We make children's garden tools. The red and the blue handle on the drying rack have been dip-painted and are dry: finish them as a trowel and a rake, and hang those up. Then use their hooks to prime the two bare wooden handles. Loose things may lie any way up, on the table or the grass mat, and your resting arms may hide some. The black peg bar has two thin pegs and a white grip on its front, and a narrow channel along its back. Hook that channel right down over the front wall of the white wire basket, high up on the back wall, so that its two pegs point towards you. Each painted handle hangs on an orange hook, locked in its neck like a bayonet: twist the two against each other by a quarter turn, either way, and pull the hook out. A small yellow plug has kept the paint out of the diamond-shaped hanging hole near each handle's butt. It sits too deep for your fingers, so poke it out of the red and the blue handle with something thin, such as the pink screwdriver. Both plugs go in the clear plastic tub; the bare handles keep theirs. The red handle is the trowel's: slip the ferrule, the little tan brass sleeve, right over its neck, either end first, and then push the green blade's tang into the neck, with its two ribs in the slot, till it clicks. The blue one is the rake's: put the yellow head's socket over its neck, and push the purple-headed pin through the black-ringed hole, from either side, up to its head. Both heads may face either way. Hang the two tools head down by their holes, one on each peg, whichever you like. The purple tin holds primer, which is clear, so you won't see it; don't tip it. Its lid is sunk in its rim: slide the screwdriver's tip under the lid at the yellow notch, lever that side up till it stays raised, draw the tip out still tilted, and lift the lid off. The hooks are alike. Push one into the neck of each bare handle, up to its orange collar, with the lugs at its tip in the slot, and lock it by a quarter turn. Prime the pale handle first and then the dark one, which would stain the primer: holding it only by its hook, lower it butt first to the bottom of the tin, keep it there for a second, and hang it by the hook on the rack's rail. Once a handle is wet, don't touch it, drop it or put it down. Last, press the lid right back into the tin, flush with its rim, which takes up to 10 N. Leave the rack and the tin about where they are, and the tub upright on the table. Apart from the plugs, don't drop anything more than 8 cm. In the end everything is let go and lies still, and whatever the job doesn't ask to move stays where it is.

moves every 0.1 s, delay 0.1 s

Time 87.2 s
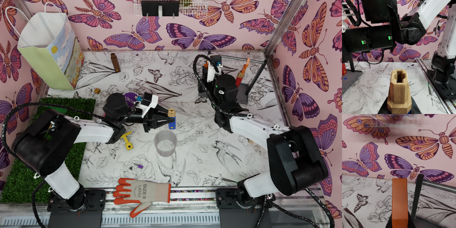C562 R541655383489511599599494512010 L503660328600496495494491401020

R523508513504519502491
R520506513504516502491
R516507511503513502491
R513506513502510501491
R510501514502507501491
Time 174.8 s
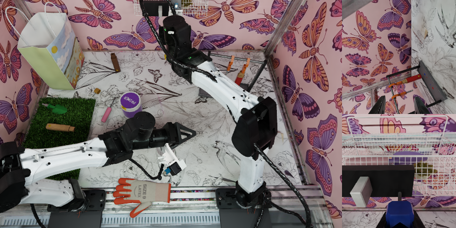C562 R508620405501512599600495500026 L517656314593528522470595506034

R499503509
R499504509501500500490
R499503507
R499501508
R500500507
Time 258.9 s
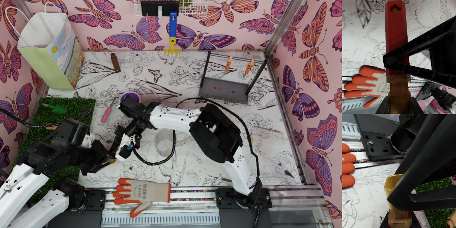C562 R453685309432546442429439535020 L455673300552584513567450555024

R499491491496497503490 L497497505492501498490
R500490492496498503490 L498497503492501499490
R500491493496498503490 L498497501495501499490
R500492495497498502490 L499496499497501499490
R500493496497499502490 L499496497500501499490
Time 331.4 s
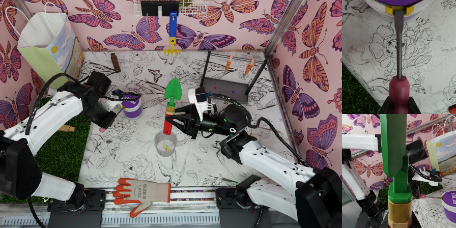C562 R504640324402491519516531594020 L446679334505599512586502449020

hold
L500501500499500500490
L499502500498499501490
L500503502500499501490
L502503503501499500490
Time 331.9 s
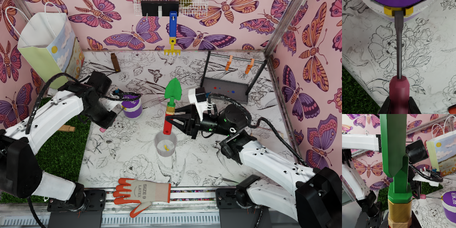C562 R504640324402491519516531594020 L447679334505599511586501449020

L502502504503499499490
L501503504503499499490
L502504506504499498490
L503505508505499497490
L503505510509499495490
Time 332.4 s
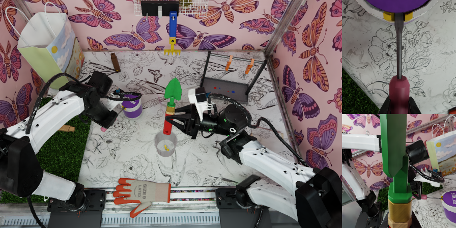C562 R504640324402491519516531594020 L447680335506599513586501449020

L503504511512499494490
L503505510516500491490
L502504509518500490490
L503505510521500488490
L503505511524501488490
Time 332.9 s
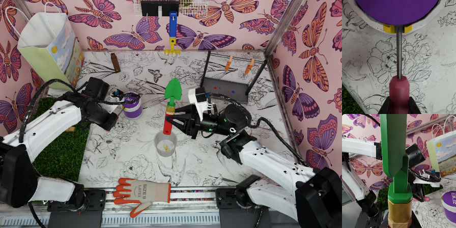C562 R504640324402491519516531594020 L448684336516595527586500450020

L503505512525501487490
L503504514526501487490
L504502515526501487490
L504500516527501487490
L504500516526501488490
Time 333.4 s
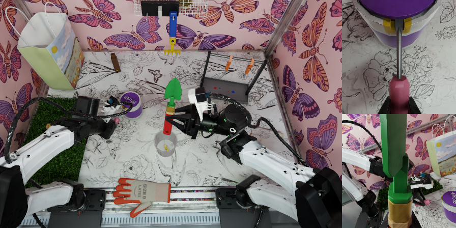C562 R504640324402491519516531594020 L448691335530582549587498450020

L504499516525501489490
L503499514522501491490
L502499511518500493490
L501498509514500495490
L500498507511500496490
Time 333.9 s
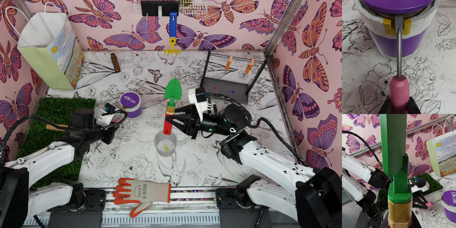C562 R504640324402491519516531594020 L449695336538567563586499449020

L500500505508500497490
L499501502507500497490
L498503500505499498490
L498504499504499498490
L498503499503499499490
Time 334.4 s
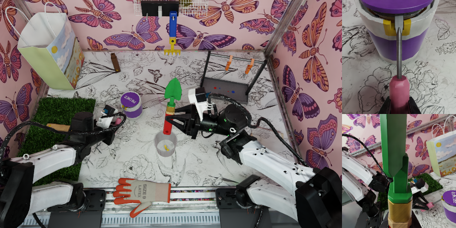C562 R504640324402491519516531594020 L449697337540563567586499449020

L498503498
L497502498
L497502498
L497502498
L498502498
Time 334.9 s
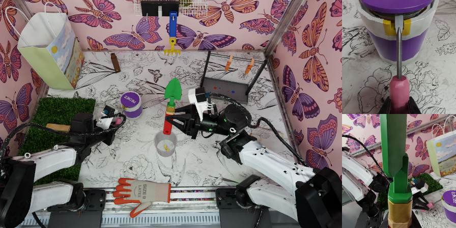C562 R504640324402491519516531594020 L449697337541562567586499449020

L498501499
hold
hold
hold
hold
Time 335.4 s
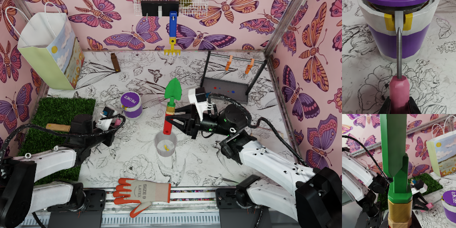C562 R504640324402491519516531594020 L448698337540561568586499449020

hold
hold
L499501498
L498501496501501499490
L497504493
L497504493
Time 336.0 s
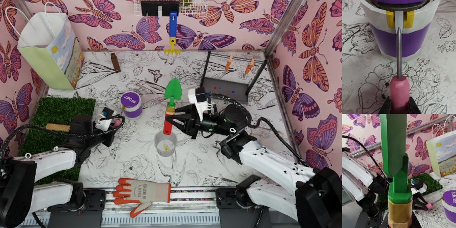C562 R504640324402491519516531594020 L447699335540562568587498450020

L498502494
L499500497503502501490
L499500497503502501490
L498501497502501501490
L497503495
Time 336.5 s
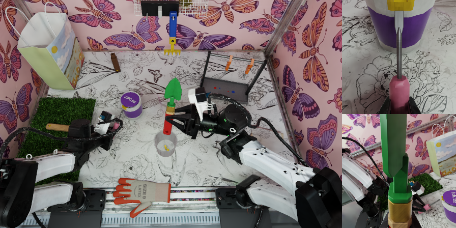C562 R504640324402491519516531594020 L446700333541561568587497450020

L498503496
L498503496
L499503497
L499503496499501502490
L499503497499501503490
L499503496499501503490
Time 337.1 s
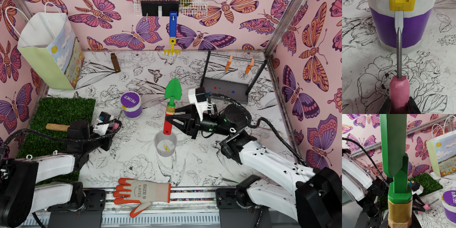C562 R504640324402491519516531594020 L446700333541559569587497450019

L499503497
L499503497
L499503498
L499503498
L499503499
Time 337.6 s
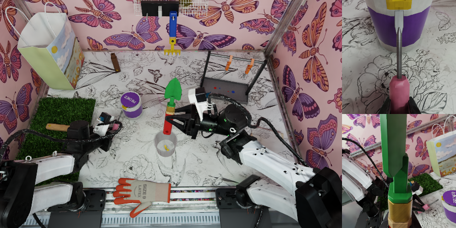C562 R504640324402491519516531594020 L446701333541560569586499449019

L499503499
L499503499
L499503499
L499502499
L499502499
L499502499
L499502499
L498504495497500500490
L498505491495500500490
L497504487494501501490
L496503485494501501490
L498501485494502501490
L500499487494503501490
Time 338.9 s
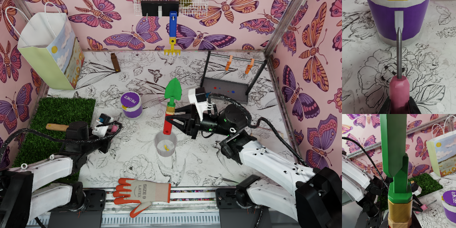C562 R504640324402491519516531594020 L444701330539564566586499450019

L503498488493503502490
L505496490493504502490
L506495490492504502490
L507494490491504502490
L507492490490503503490
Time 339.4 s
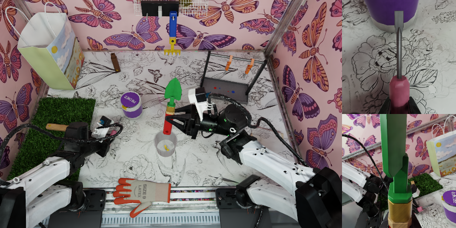C562 R504640324402491519516531594020 L444701324537573557585497448019

L507490490490503503490
L506488488488501504490
L505486487487498505490
L506484485486495507490
L506484482484493508490
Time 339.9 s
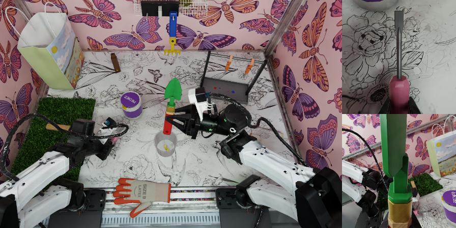C562 R504640324402491519516531594020 L446699318530586541584496445019

L506485480485491509490
L506487479485489510490
L507492481487489509490
L507494484490490508490
L509499494495491504490
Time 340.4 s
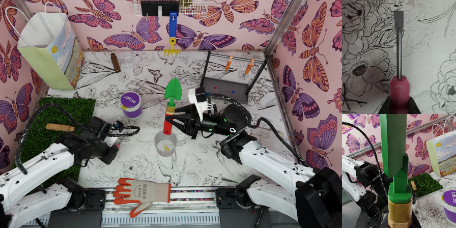C562 R504640324402491519516531594020 L450696309514596524586500449019

L513502502500494500490
L511506506502495498490
L510507508503496496490
L507509507503496496490
L506508506502497496490
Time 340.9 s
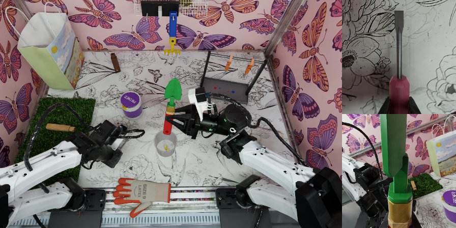C562 R504640324402491519516531594020 L451700306509597521588502452019

L507506507502497496490
L508505508503498496490
L508504508503498496490
L507504507503498496490
L506504506502498496490
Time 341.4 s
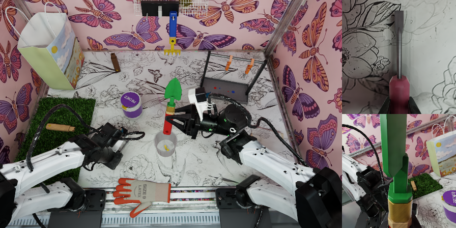C562 R504640324402491519516531594020 L451703306508598520588503452019

L506502506502498496490
L507500506502498496490
L507500505502498496490
L506500504502498497490
L505500504501498497490
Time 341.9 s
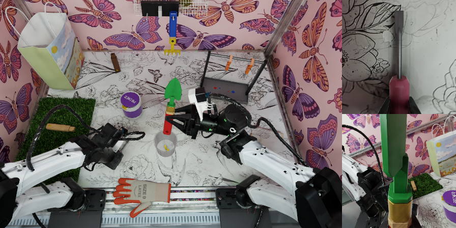C562 R504640324402491519516531594020 L451703306508598521588503452019

L505500504501498497490
L505500504501499497490
L504500502
L503500501
L502500500
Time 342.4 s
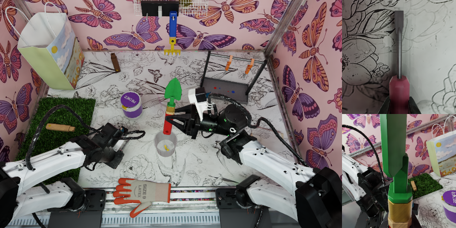C562 R504640324402491519516531594020 L452704307509597522589502454019

hold
hold
L501500499500500499518
L501500499500500500518
L500500499500500500516
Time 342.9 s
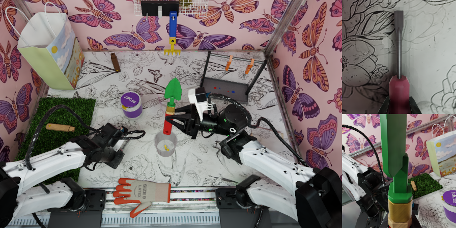C562 R504640324402491519516531594020 L452704307510597522589501454035

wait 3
R497502499503499499490 L498496497498500501500
R494504498506499498490 L495493493497500502500
R490508498511498495490 L496483492496500501500
R486510496515497494490 L498473494497500500500
R481512496520496492490 L502464501494498496500
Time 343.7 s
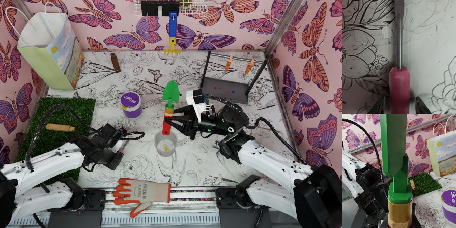C562 R502643323402493517515524596020 L451701305509598519588501453036

R477513497523496491490 L502462504491496494500
R474514497525495490490 L500462509486492491505
R473515497526495490490 L499463511483491490505
R473517497527495489490 L498463512481490488505
R473518497527495490490 L498462512481491486500
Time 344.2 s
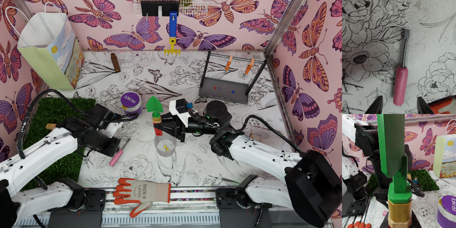C562 R492649322400503508508496600020 L451686314518598509594486468041

R474519496527494490490 L498462512482491484500
R474520497527494490490 L498462512482491483500
R474519496527494490490 L498465511484492483500
R474518496527493490490 L499467511486493484500
R474518496527493490490 L499473507489495487500
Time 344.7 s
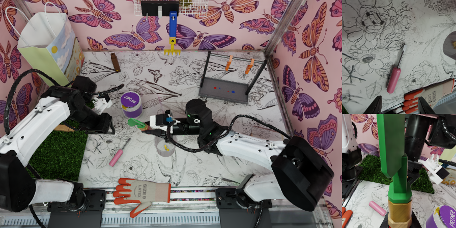C562 R482656320401514503498466594020 L448672326535594497593465489043

R475519496526493490490 L500478505492497489500
R475520496526493490490 L500483503494498491500
R476521495526492490490 L499486504495498493500
R475521496526492490490 L500489502497500495500
R476520496526492490490 L501492500498501496500
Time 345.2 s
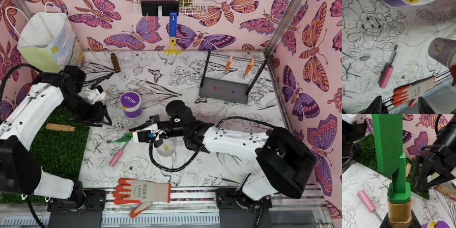C562 R472663318404527499483440578020 L446667330543590494590457498043

R476520496526492490490 L502494497498502497500
R477519496526491491490 L502495498498502497500
R477519496526491491490 L502495499
R477519497526491492490 L501495500
R478518497526491493490 L501496499
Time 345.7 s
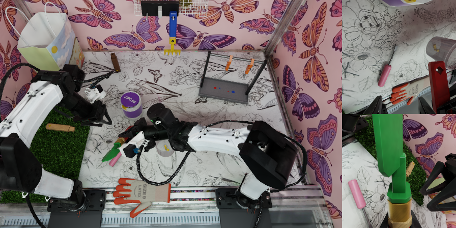C562 R463670317407537499469424557020 L446666330544589492590456498043

R479517497526490494490 L501497499
R480515499525490495490
R482513500524490496490
R486509500519492498490
R489507499516492498490
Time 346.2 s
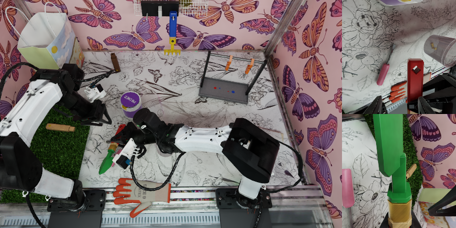C562 R455677316410544501457413526020 L446665329545589491589454497043

R490506499513493499490
R489504499512493500490
R491503498509495500490
R491502498508495501490
R491501498507495501490
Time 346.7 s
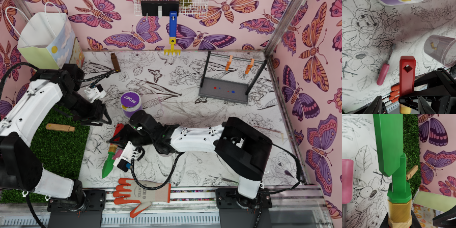C562 R454680317412547502453412512020 L446665329545589491589454497043

R490501499507496502490
R491501499506496501490
R492499498504497502490
R493497498503497502490
R493496498502498502490
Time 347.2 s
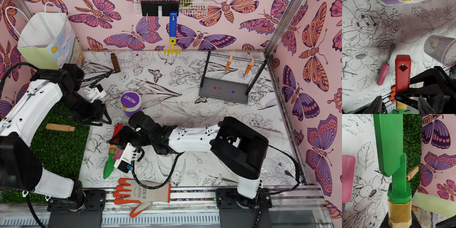C562 R453682317412547502453412506020 L446665329545589491589454497043

R493496497
R494497497
R494497497
R495497498
R497498498
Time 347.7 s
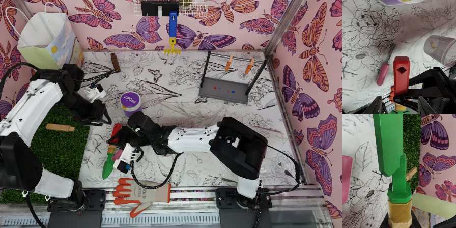C562 R452681317412547502454412504020 L446665329545589491589454497043

R498498499
hold
hold
hold
hold
